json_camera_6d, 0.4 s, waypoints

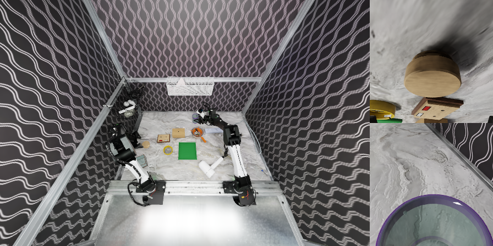R 113 -49 1098, -84 -6 54, 41 -71 57, 64. L -366 159 905, 39 43 81, -41 -71 57, 92. Camera 887, -1 -63 -78
{"right": {"position": [0.113, -0.049, 1.098], "rotation": [-0.348, -0.698, -0.625, 0.415, -0.713, 0.565], "gripper": 0.064}, "left": {"position": [-0.366, 0.159, 0.905], "rotation": [-0.826, 0.556, 0.098, -0.409, -0.709, 0.574], "gripper": 0.092}}

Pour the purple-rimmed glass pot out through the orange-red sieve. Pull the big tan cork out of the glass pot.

{"right": {"position": [0.108, -0.043, 1.099], "rotation": [-0.288, -0.676, -0.678, 0.351, -0.733, 0.582], "gripper": 0.053}, "left": {"position": [-0.366, 0.159, 0.905], "rotation": [-0.825, 0.556, 0.097, -0.410, -0.708, 0.575], "gripper": 0.093}}
